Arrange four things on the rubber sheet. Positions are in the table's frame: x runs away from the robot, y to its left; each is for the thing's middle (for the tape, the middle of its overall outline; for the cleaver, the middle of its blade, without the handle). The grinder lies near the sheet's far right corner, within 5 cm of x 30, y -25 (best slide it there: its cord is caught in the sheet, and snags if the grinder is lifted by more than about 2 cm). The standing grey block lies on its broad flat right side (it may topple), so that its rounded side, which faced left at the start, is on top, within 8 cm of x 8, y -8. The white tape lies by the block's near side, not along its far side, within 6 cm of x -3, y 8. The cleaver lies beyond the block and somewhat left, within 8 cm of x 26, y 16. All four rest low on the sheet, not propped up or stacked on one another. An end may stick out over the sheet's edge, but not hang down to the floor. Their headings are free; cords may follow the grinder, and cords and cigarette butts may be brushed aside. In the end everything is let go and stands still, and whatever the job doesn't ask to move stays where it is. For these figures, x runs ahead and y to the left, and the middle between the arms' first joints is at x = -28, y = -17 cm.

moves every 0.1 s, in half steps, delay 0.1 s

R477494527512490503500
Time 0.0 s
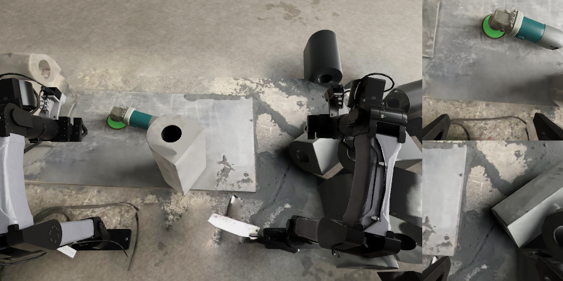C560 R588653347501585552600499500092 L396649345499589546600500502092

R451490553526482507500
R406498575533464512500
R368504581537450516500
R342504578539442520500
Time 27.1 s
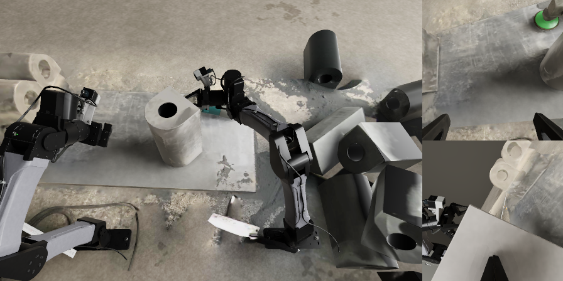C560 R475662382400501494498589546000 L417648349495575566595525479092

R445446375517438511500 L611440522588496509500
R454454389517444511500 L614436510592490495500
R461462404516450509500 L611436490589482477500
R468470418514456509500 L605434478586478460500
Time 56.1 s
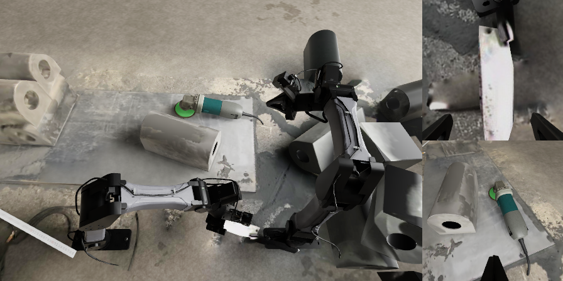C560 R552661380420548536541500591000 L521712292542590487465502406086

L498498496496498504500
L496500496
L496502496
hold
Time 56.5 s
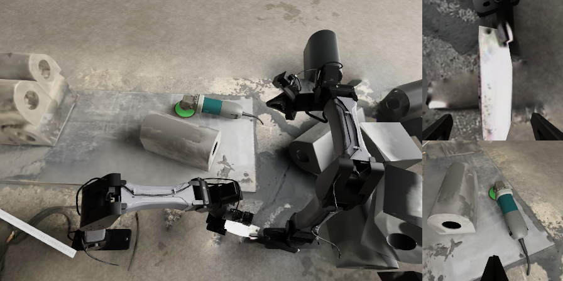C560 R552661380420548536541500591000 L521712291540591486466501406086

hold
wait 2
L512502499500500494500
L522508501502500492500
L528522499503502490500
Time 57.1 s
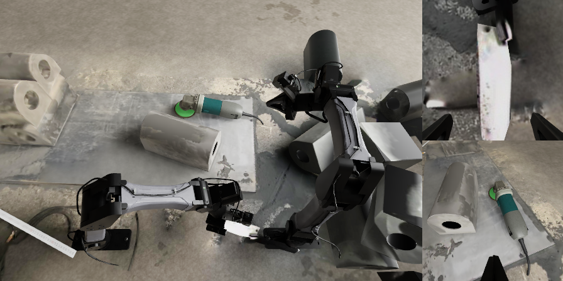C560 R552661380420548536541500591000 L521712291540591486466500406086

L532534500503502488500
L530542498503502490500
L526548497503502490500
L518556495502502494500
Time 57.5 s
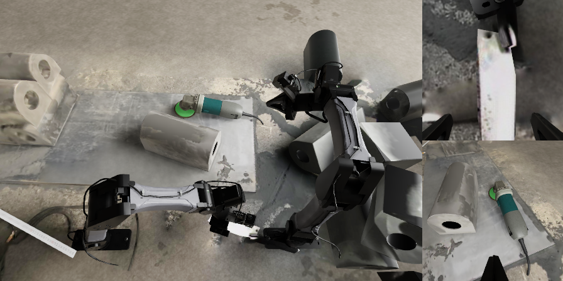C560 R552661380420548536541500591000 L525717291542590486465501406086

L510564493
L502562492500502500500
L498556494500502502500
L494544496500500502500
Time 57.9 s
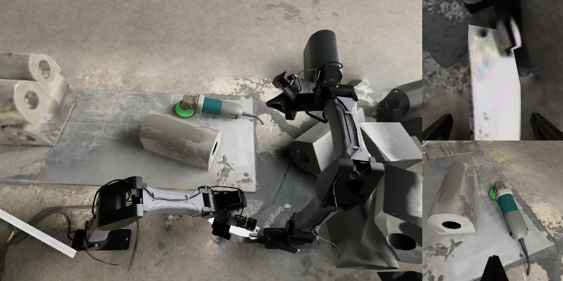C560 R552661380420548536541500591000 L526725289542590485464501407086

L488540497500500506500
L484540497502500508500
L482540499502500508500
L482540499502500508460
